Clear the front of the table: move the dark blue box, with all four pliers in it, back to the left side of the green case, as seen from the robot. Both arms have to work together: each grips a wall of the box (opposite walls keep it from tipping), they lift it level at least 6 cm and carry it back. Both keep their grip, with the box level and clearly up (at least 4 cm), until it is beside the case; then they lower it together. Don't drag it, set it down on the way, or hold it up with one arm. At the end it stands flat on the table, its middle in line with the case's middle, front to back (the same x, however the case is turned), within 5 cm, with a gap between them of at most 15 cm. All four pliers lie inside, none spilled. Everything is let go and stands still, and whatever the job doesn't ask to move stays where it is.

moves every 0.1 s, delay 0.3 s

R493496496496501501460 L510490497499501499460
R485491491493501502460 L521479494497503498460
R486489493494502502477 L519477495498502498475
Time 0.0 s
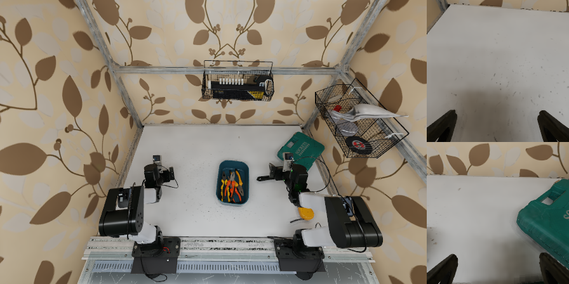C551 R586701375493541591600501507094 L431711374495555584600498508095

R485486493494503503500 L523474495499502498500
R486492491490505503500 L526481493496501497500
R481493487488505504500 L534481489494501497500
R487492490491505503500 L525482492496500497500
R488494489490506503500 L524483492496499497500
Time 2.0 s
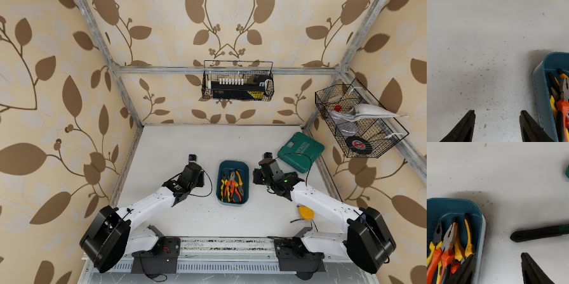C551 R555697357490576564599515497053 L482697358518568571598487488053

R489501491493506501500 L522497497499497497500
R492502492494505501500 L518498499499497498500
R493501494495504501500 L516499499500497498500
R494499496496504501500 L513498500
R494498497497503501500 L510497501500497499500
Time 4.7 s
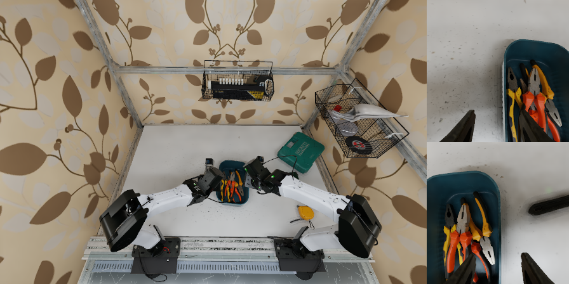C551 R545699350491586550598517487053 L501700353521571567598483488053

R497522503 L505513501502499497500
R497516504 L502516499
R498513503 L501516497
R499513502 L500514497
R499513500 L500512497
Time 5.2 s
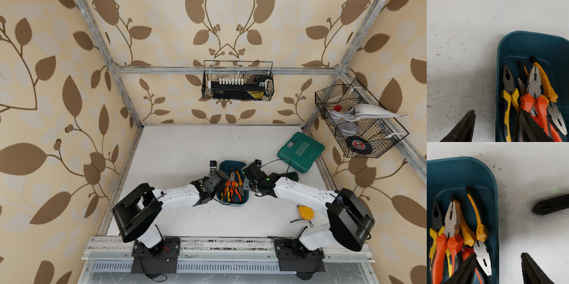C551 R545708350492587549598516487053 L505707354521571567598482488053

R500514500 L499513496
R500513499 L499514496
R500511499 L499512496
R501508499 L498509496
R502506499 L497507496
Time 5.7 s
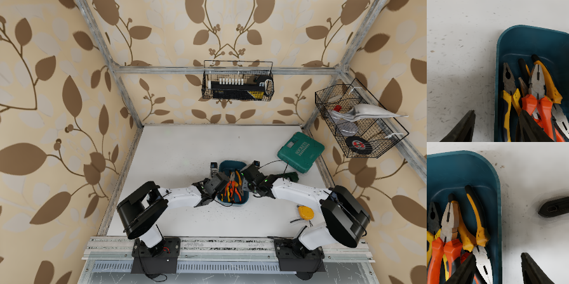C551 R544712351491586550598517487053 L506710354522571567598482488053

R503505499 L497506496
R503505498 L497507496
R503506498 L496507496
R503505498 L497506496
R502502500 L498503498
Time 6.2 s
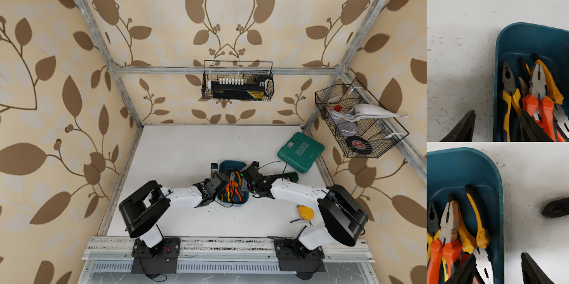C551 R543713351491586550598518487053 L506711354522570568597481488053

hold
hold
hold
hold
R501500500500499499460 L500501500500500500460
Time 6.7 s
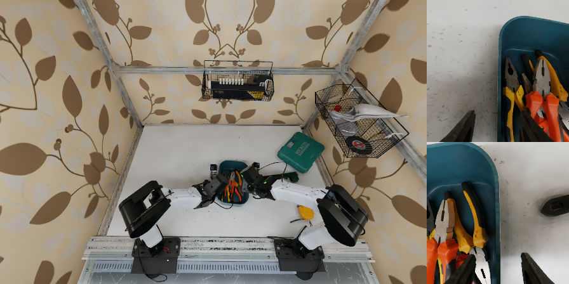C551 R544714351491586550598518487053 L506712353522571567598482488053

R501500500500499499460 L500501500500500500460
R501500500500500500467 L500501500500500500466
R501500500500500500487 L500500500500500501486
hold
hold
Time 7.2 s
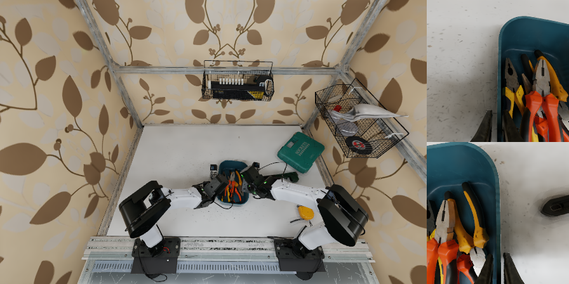C551 R543714351491586550598518487008 L506712353522571567597481488009

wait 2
R501494500 L499494500
R501488500 L499489500
R500468500 L499468500
R500448500 L499448500
R500428501 L499429501
R500414505504500501498 L499413505505500498498
R501430507506500501498 L499428507506500498498
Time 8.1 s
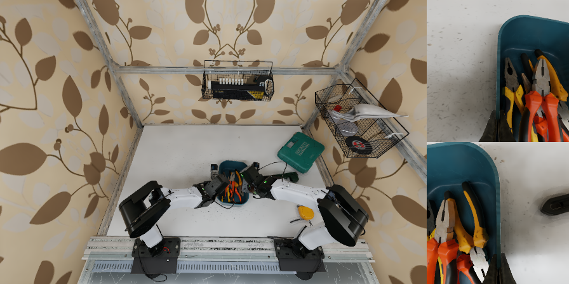C551 R543713350491587548598517487003 L506712352521573565598482488003

R500451507506501502498 L499449507507500498498
R500470506506501502498 L500467507506500498498
R499475506506501502498 L500473506506500497498
R499475508507501502498 L500472508507500497498
R499474509508501502498 L501471508508500497498
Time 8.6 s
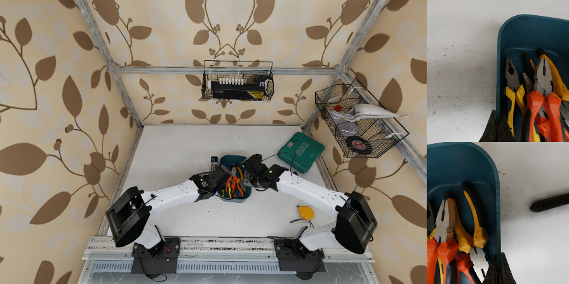C551 R544697349492589545598515487003 L506696351520575563598483489003

R499475509508501502498 L501472508508501497498
R499478509507501502498 L501475508507501498498
R499485508506501502498 L502481507506500498498
R500493507504501501498 L503490505503500498498
R500498505 L503496503
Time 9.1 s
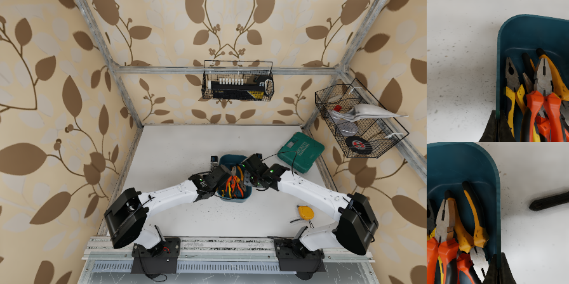C551 R543693349492589546598515488003 L506693351520574564598483488003

R499500504 L502498502
R499500504 L502498502
R506499515 L508499514
R514499526501500499498 L514500525501500499498
R520499536 L521501536
R524503540 L525506541
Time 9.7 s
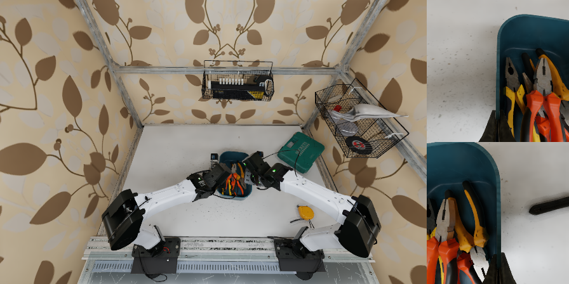C551 R543690350491587549598517488003 L506689353521571567598484487003

R523508540 L524510540
R515509529497499499498 L516511529
R514508529 L516510529
R515507531 L516509531
R519507538 L521508538
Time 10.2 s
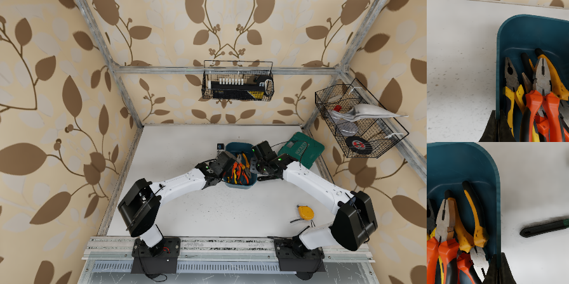C551 R552688365492586551598516488003 L515688368522570568597483486003

R514508530 L516509530
R513509530498499501498 L515510529
R513509531497499502498 L515510531497499502498
R517509538497499502498 L520510538
R513508530 L516510530
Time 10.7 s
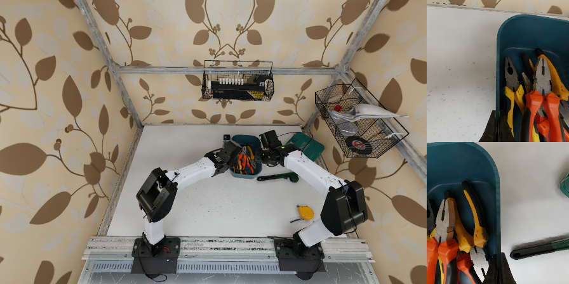C551 R559688377493586551598515488003 L521688379522570568597482486003

R513509529498498502498 L516511528
R513510529497498502498 L516511529
R516510537497498502498 L520511537
R512509530498498502498 L515512529
R508521524498498502498 L512523523
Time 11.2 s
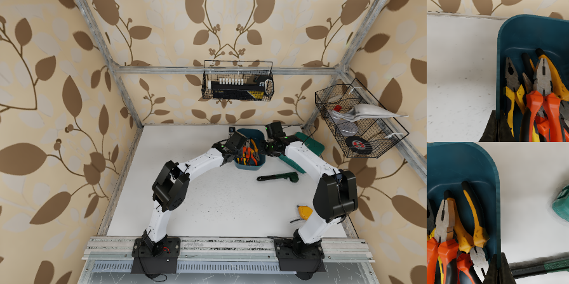C551 R566689390493586550598516487003 L529688393521570568598483487003

R507532520497498503498 L510534519
R508540524497498503498 L513541524
R505546521498498503498 L509548519
R500544513499498503498 L504546511
R496538506500498503498 L500540505
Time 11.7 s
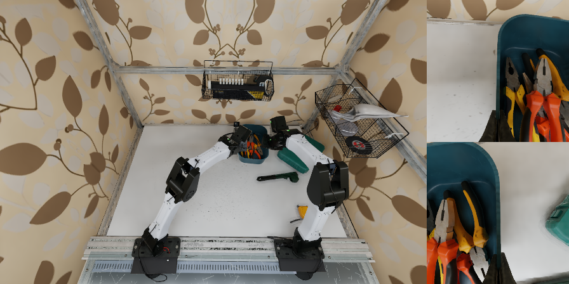C551 R572693400494586550598515487003 L535692402521571567598483487003

R496534504501498503498 L500536503
R496530505501498503498 L500532504
R496528505501498503498 L500530504
R496526505501498503498 L500528504
R496525504501498503498 L500527503
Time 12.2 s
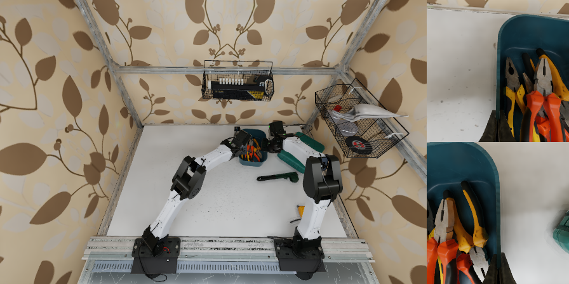C551 R574705403494588548598515486003 L536704405521572566598483487003

R496524503501498503498 L500526502
R496524503500498503498 L499526502
R496523503500498503498 L499526502
R496523503500498503498 L499526502
R496522502500498503498 L500524501
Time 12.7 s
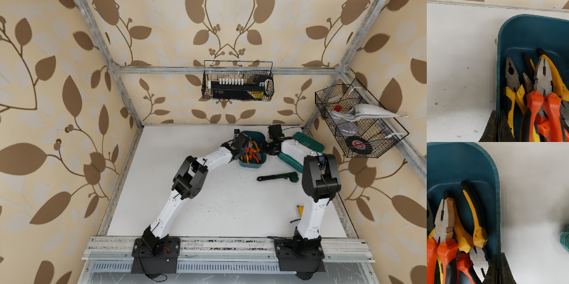C551 R574710403494587549598515486003 L536709406521572567598484487003

R496519501500498503498 L500522501
R497517501500498503498 L499519500
R496515501500498503498 L499518500
R496515501499498503498 L499517500
R496514501499498503498 L499517500
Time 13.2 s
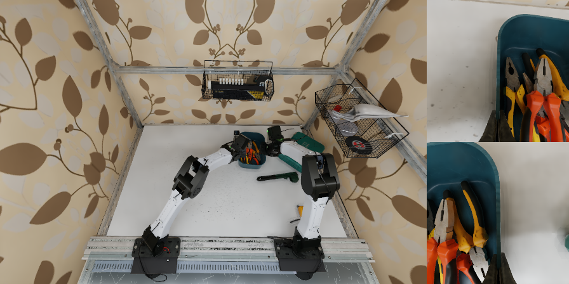C551 R574712403494587549598515487003 L536712406521571567598484487003

R496514500499498503498 L499516500
R496512499499498503498 L499515499
R496512499499498503498 L499515499
R496510498 L499514498
R496509497 L498514497
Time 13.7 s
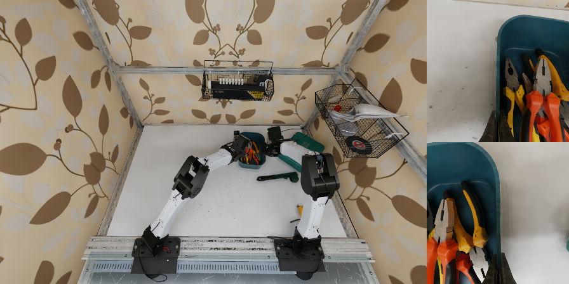C551 R574714404493586550598516487003 L536712406521570568598483486003

R496509495497499501498 L498514496497500501498
R496509494496499501498 L498514495496500501498
R496509493496499501498 L498513494496500501498
R496508493496499501498 L498513494496501501498
R496508493496499501498 L498513494496501501498
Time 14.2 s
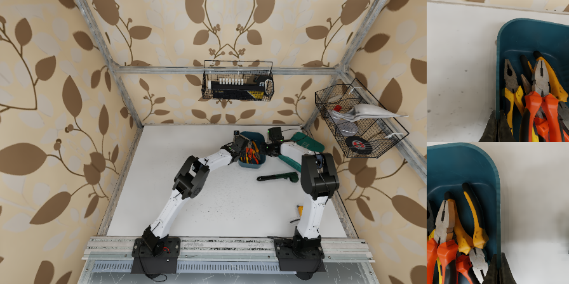C551 R574714405492585552598517488003 L537712408522569570598483487003

R497504493496500501540 L498506494496501501540
R498500493496500500540 L498501494496501502540
R499496493496500500536 L498497494496501502537
R500491493497500501511 L500493493496501501511
R503476493497500501506 L500477493497502501506
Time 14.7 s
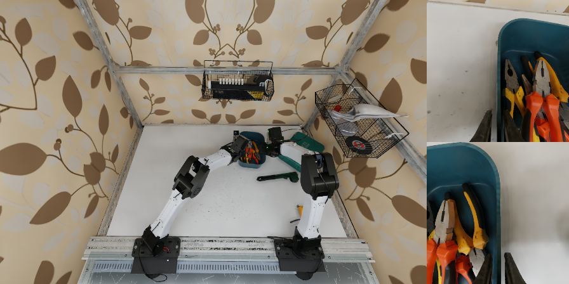C551 R574715406492585552598517488041 L536713408521568570598483487041

R505461493 L498461494498502500500
R508443489 L496442492
R511430484 L495424489
R508441483 L498427489501502497500
R504458484 L503438491502503496500
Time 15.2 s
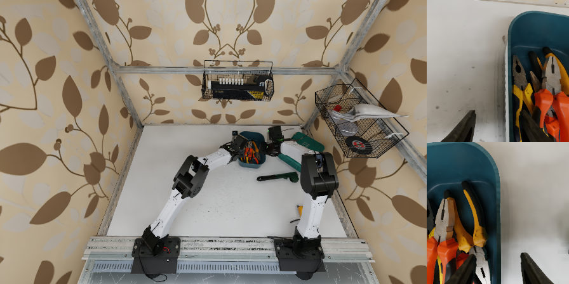C551 R574712405491586550598517488052 L533714407518572567598486489052

R500479485497499500500 L504457492501503497500
R500490485495499500500 L503474491499503498500
R500489488496500500500 L503478491499503499500
R500488490 L504476492500503498500
R500487492 L504475494501502498500
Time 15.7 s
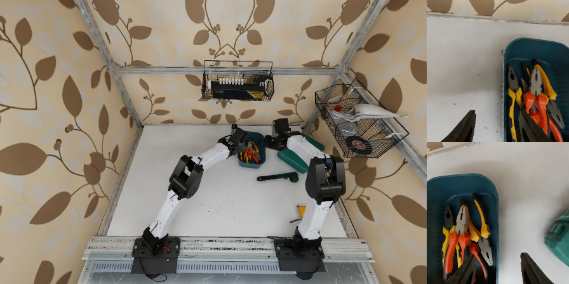C551 R577699404491586551598517488052 L532701407518571568598485489052

R499488494 L505475496502502497500
R499489497 L504480499502501497500
R500493500 L502492500
L501503499
L500509499
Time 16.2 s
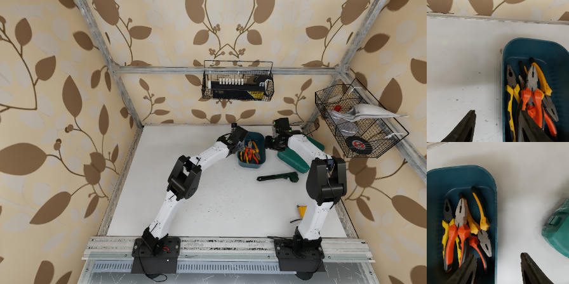C551 R577697402492587548598516488052 L532696405520571567598484488052

R500502500 L500509499
R499502500 L500508500
R500502500 L500508500
L500508500
R500502500 L500508500
L500508500
L500508500
L500507500
L500507500
L500507500
L500506500
L500504500
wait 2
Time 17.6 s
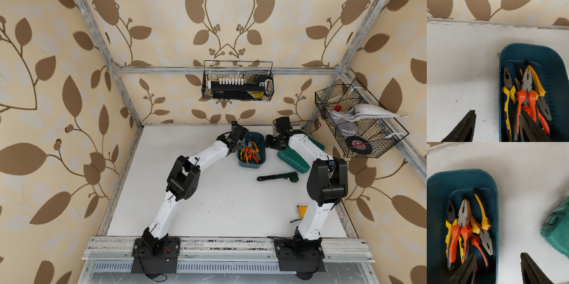C551 R577696402491587549598517487052 L532694406521571567598483488052

R501502500
hold
hold
hold
hold
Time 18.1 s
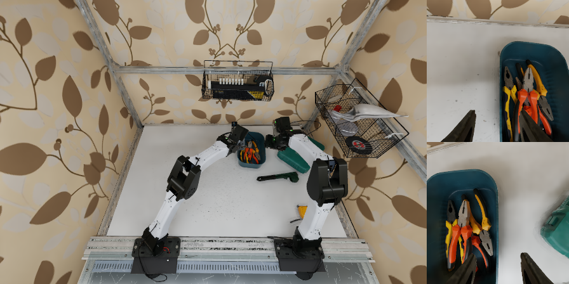C551 R577696402491587549598517487052 L532695406521571567598483488052

hold
hold
hold
hold
hold
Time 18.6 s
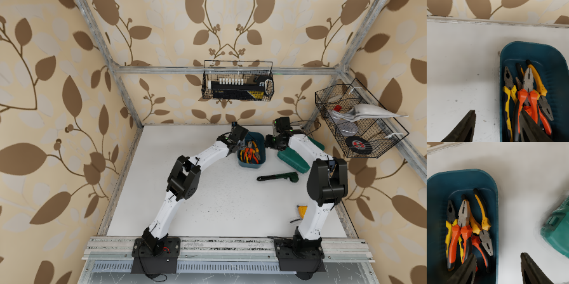C551 R577696402491587549598517487052 L532695406521571567598483488052

hold
hold
hold
hold
hold
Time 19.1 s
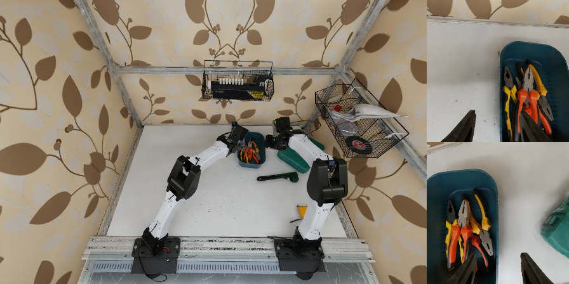C551 R577696402491587549598517487052 L532695406521571567598483488052

done
